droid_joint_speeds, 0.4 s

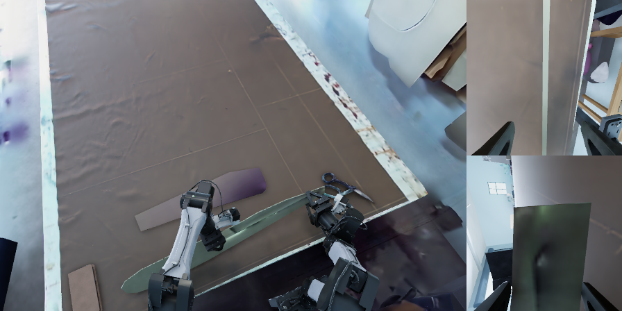R joints -52 78 21 26 -52 61, 294 -379 113, 94 8 -32, -32 -6 -95, 72. L joints -31 119 106 -87 18 55, 283 5 123, -30 -16 -94, -95 -7 31, 71. Camera 68 22 1063, 47 -18 -86, -36 -93 0

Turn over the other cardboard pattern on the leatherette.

[-0.01, -0.01, 0.01, -0.03, -0.01, -0.01, 0.29, 0.00, 0.01, 0.00, 0.00, 0.00, 0.00, 0.24]
